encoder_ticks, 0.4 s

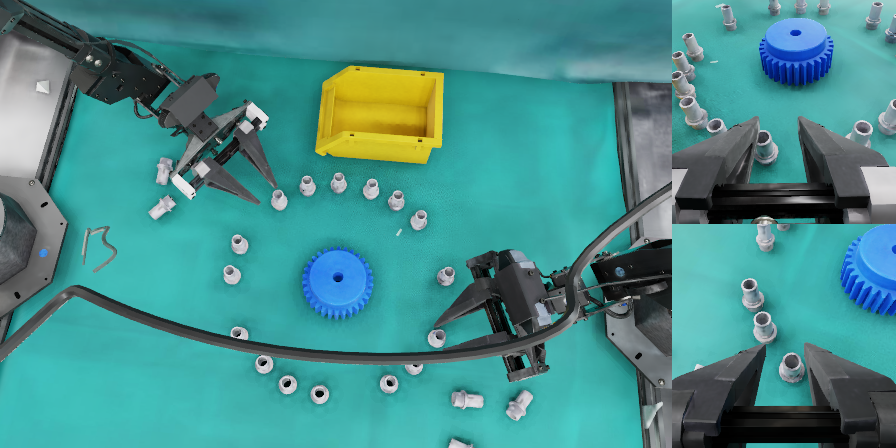R joints 2 -4 70 -26 -35 14, -68 -156 61, -29 77 -57, 94 34 -2, 28. L joints 47 25 42 -90 71 159, 106 105 65, -55 -78 -30, -81 59 -6, 28. Camera -214 -18 801, 36 2 -93, 10 -100 1
2076,2005,2848,1754,1653,2204,28,2579,2327,2524,1021,2854,3853,28

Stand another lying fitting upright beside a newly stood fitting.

2286,1919,2689,1901,2149,2333,28,2561,2114,2512,1460,2760,3791,29
